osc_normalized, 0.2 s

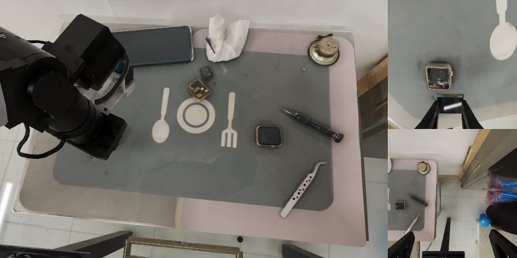R 276 -353 310, 45 2 -89, 2 -100 -1, 94. L 230 196 46, -3 1 -100, -36 -93 0, 30. Camera 130 15 506, 28 6 -96, 8 -100 -4

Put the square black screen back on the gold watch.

[0.000, 0.000, 0.000, 0.000, 0.000, 0.000, -1.00, 0.049, 0.002, -0.007, -0.010, -0.006, -0.005, 0.46]
